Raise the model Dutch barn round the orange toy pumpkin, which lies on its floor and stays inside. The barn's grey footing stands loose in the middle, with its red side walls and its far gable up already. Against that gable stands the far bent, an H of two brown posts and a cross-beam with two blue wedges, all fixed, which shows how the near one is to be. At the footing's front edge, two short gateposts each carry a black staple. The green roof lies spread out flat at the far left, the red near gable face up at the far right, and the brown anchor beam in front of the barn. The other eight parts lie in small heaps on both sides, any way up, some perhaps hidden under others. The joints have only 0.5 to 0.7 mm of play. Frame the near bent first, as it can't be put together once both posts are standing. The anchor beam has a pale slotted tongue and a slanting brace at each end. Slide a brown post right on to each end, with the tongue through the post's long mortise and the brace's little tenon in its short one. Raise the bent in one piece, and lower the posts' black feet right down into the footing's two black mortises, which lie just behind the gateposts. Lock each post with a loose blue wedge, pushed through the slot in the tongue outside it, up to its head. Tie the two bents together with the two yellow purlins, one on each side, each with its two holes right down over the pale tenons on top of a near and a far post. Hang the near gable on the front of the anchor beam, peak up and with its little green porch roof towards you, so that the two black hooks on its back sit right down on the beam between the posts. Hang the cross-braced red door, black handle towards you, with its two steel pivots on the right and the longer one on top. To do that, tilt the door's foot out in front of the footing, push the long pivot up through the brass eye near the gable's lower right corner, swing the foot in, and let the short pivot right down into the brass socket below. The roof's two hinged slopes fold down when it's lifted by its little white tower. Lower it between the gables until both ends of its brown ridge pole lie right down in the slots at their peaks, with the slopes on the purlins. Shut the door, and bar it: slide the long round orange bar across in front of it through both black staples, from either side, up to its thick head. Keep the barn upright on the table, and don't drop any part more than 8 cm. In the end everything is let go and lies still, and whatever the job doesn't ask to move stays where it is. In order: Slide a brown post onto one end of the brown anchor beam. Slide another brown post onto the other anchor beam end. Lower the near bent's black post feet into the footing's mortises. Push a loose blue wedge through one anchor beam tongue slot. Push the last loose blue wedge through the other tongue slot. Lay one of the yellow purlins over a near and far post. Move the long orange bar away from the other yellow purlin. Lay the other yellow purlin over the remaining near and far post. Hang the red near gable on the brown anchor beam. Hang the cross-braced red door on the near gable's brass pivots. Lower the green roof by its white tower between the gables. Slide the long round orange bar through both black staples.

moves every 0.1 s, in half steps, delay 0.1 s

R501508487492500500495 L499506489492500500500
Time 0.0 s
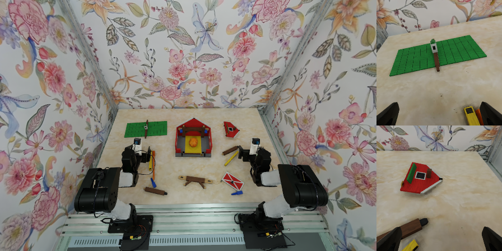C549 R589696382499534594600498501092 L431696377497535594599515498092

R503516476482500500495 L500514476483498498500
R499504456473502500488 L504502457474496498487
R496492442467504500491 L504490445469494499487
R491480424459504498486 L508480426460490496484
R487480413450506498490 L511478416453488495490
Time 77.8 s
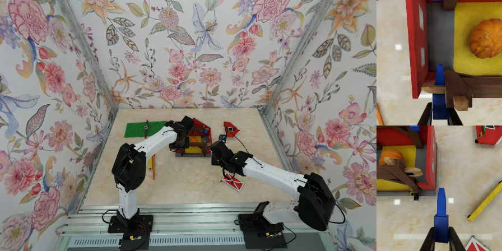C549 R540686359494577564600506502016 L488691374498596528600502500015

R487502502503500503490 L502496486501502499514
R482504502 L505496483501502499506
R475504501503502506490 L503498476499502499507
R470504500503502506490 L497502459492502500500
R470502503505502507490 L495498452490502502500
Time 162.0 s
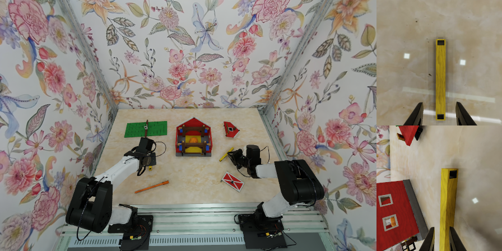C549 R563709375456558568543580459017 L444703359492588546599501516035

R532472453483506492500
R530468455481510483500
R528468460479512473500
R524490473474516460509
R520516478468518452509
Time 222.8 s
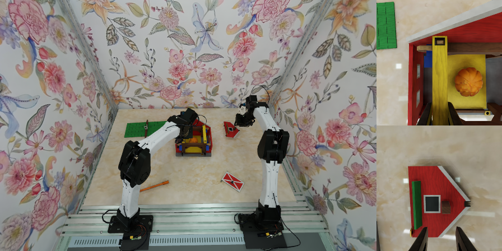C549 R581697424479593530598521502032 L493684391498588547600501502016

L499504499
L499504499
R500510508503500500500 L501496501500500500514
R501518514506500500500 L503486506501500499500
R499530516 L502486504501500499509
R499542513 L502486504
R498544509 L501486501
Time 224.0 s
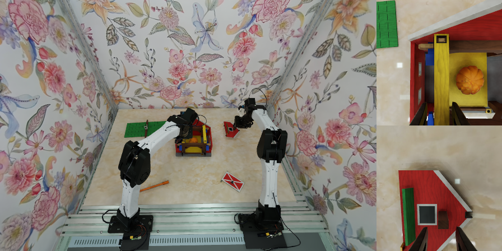C549 R581704426479593532598521502032 L492683390497589546600502502026

R496524502 L495438476
R496520502 L497438476
R494522500 L498438479
R496522499 L498438482
R496522499 L496440483
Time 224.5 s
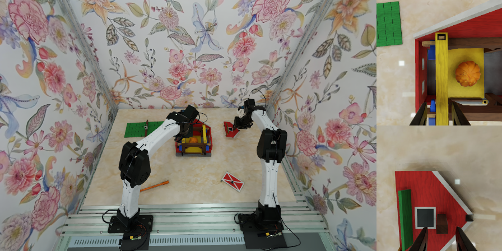C549 R581705426479592532598521502032 L492678388496590544600503502026

R496522499 L498442485504498496500
R494522497 L498442485506498497500
R494526497 L501446484507498495500
R496530496497500500500 L502446486507498495500
R496526496 L501450487507498493500
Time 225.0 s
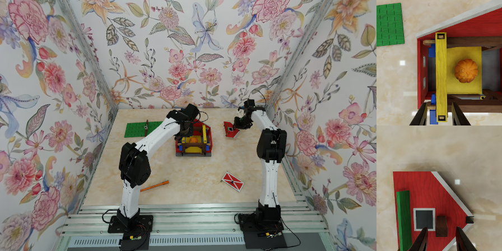C549 R581706426479592532598521502032 L493675386496590544600504501026

R494522497 L498452490507498493500
R494518497 L497456492505498494500
R494518497 L497458492505498494500
R494518497 L498460493505498494500
R494518497 L498460493505498494500
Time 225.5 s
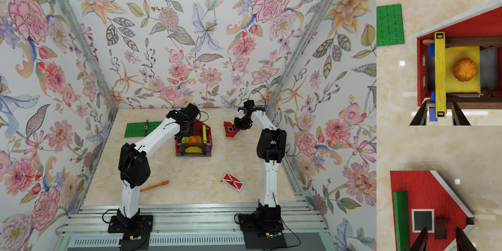C549 R581707426479592532598521502032 L493673386496589544600504501026

R494514497 L500464494505498494500
R496508499 L500474494504498496500
R497504500 L501490496
L501504499
L503508500
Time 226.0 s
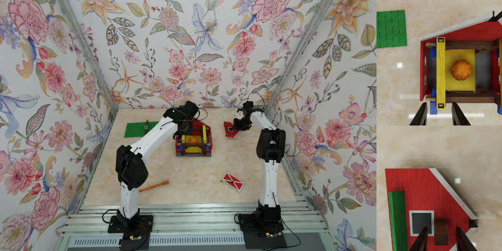C549 R580709426479593531598522502032 L492667385498588547600501502026

L501508501
L503508503
L503508503
L503508503
L503506503
L501508501
L501508501
L501508501
L501508501
L501508501
L501506501
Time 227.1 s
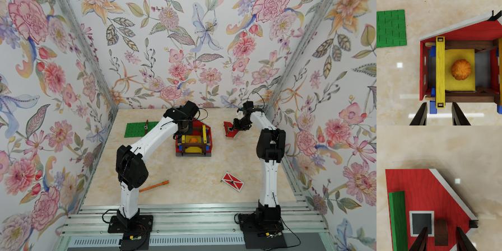C549 R580709426479593531598522502032 L493668385498588547600501502026

hold
hold
hold
hold
R500500500497500500468
R500500500497500500468
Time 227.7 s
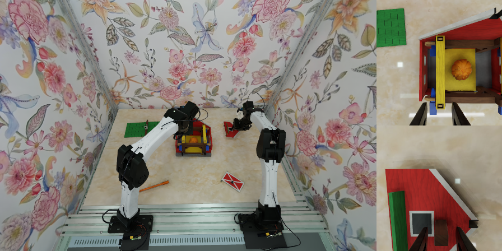C549 R580709426479593531598522502022 L493668385498588547600501502026

R500498500500500500487
R500498500500500500488
R500498500500500500488
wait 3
R501498499
R500498497 L500500503
R501476501503500500490 L489508509501500501500
R503452506507500498490 L479516514
R504440504507500498490 L471518523507500501504
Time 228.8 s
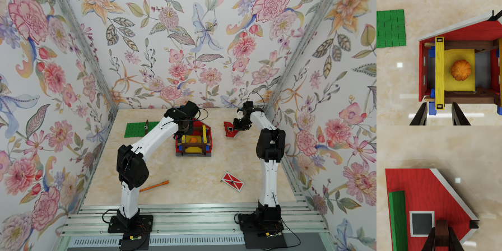C549 R580709425479593530598522502013 L493668385498588547600501502026

R505430507508500497490 L466518526510500501500
R499422507515498492490 L454508533516500501500
R494418503521494489490 L447492541521502498500
R483402492530490481490 L437484543527502494500
R471378490541484478490 L434482546529502494500
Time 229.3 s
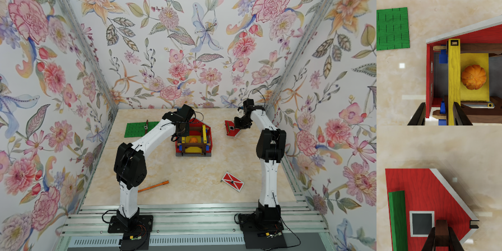C549 R581705424483594530598517501013 L486677390496587548600503503029

R473382503542486481490 L454478533524504495500
R468386506546482479490 L461474537527506494505
R463406496543480477490 L461472540528506496505
R461416475541478472490 L445480540528504496500
R453400474545478471490 L437480543530502497500
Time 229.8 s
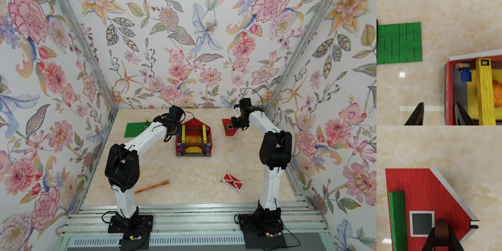C549 R573694418490591541599504514013 L476679396496582557600502504034

R467400492544484478490 L454478533524504497500
R470390497549484479490 L455478535524504497500
R470392492550484478490 L454482536525506496500
R478414491540488480490 L457484526521504498500
R467406486543484479490 L449486529523504499505
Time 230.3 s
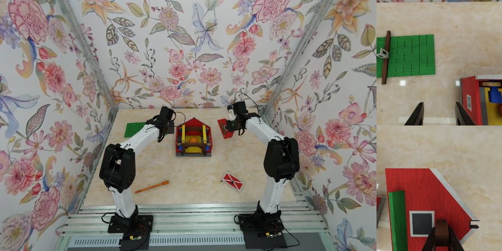C549 R565685410497584554596487525013 L466682402495577564600502506034

R464400486547482478490 L448482534525504499505
R477416487540488482490 L460480526521504498500
R470408486544486481490 L449482529523504499500
R467404483549484479490 L448482534525504499500
R457404470551482476490 L435494536525504499500
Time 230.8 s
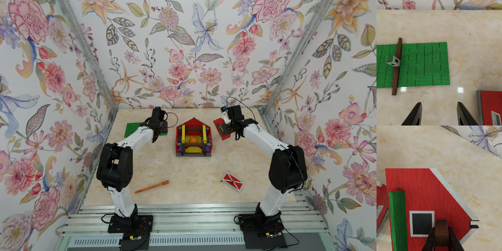C549 R558677404501575566590470533013 L456685407494572569600501507038

R450396466554480476490 L428498538525502499500
R450392469557480476490 L434500537524502500500
R455396470558482474490 L442508537523504502500
R456402468557482476490 L449516532518504500500
R456406465557484476490 L450524528514504502500
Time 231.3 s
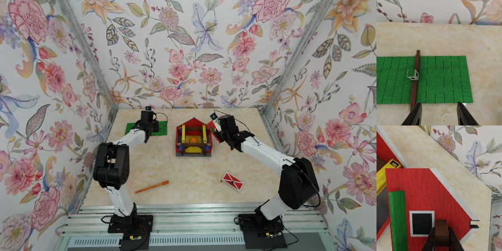C549 R546670393499560580575448539013 L442687413492564576599501510038

R456406465557484479490 L454520524514504502500
R456406463558484480490 L459516522514504502500
R457408461560484481490 L465514517513504501500
R457410458559484483490 L468514517511504502500
R455412457559484486490 L472514516510504501500
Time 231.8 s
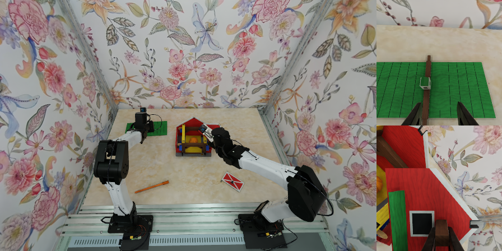C549 R534665383494541591556426537013 L434691417491560579599500511038

R455412457559484486490 L475514513509504502500
R458416454557484487490 L476514511507504501500
R459418452556484489490 L478514510507504501500
R461424451555484490490 L479514508507502501500
R461432451553484492490 L482512508507502501500
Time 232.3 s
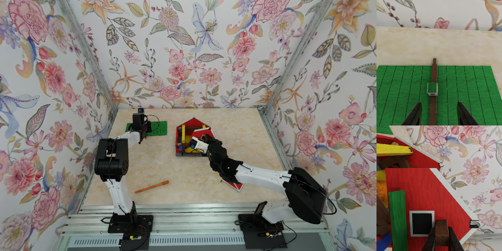C549 R523663373482520596535410526013 L430694419490558581599500512038

R465448455546486493490 L486512506507504501500
R468462461541486494490 L486510506504504501500
R474468469534488495490 L486512504
R477466471530490500490 L488512505
R481468480527490503490 L489508506504502501500
